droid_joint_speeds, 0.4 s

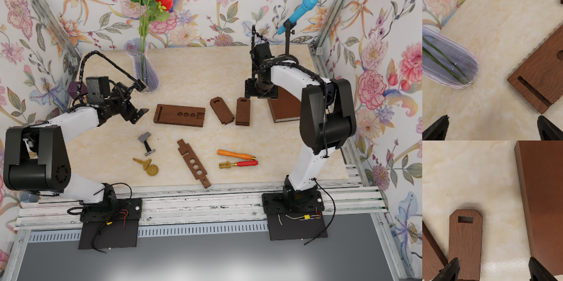R joints 13 101 73 -42 7 17, 393 -227 98, 37 -4 -93, -9 -100 1, 69. L joints -3 85 43 -3 21 48, 378 227 110, 66 -39 -64, -71 -60 -37, 94. Camera -191 -34 829, 47 -1 -88, -4 -100 -1

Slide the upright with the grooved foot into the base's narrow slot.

[0.06, 0.65, 0.96, -0.94, -0.25, 0.13, 0.26, -0.21, 0.43, 0.71, -0.85, -0.06, 0.43, 0.00]
